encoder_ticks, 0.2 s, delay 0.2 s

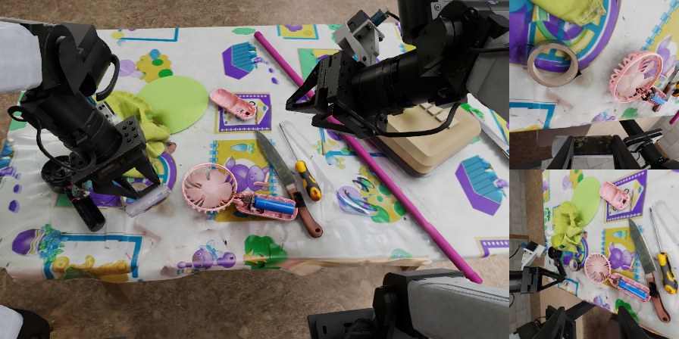R joints -1 64 54 -52 -36 18, 258 -135 203, 39 58 -71, -3 -77 -64, 51. L joints -14 90 57 -57 24 -32, 234 98 91, -9 -40 -91, 31 -88 35, 37. Camera -84 -1 570, 57 -12 -82, -12 -99 6
2036,2774,2662,1457,1641,2253,51,1887,3067,2699,1396,2325,1688,37

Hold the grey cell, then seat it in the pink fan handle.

2147,2929,2516,1868,1365,2493,50,1925,3050,2714,1432,2479,1226,26
